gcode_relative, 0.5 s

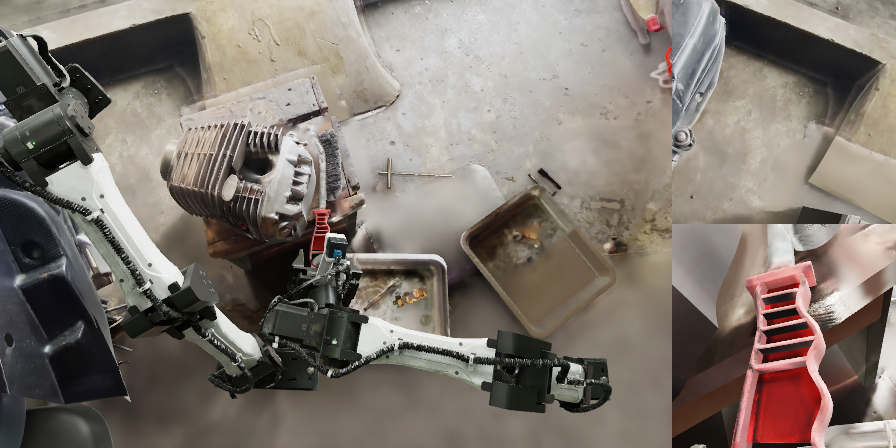R 211 179 0, 80 10 -59, -5 -97 -23, 78. L 416 558 232, 59 41 -70, 65 -75 10, 38. Camera 75 132 880, 22 3 -97, 3 -100 -2

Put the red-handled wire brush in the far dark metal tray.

T1 G91 G1 X-1.0 Y0.2 Z-1.0 A0.3 B0.1 C0.3 S77.9
T2 G91 G1 X0.0 Y0.0 Z0.0 A0.0 B0.0 C0.0 S37.1
